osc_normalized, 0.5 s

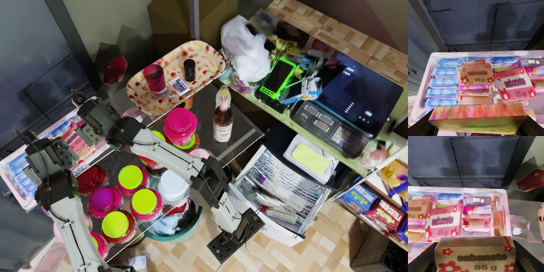R 521 -24 387, 79 12 -61, 15 -99 0, 82. L 495 138 392, 79 5 -62, 6 -100 -1, 84. Camera -69 16 1231, 35 -29 -89, -64 -77 0

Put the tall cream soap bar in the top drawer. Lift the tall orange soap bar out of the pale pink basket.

[0.002, 0.002, -0.002, 0.007, -0.006, 0.000, 0.11, 0.004, -0.006, 0.006, -0.009, 0.009, 0.000, 0.06]
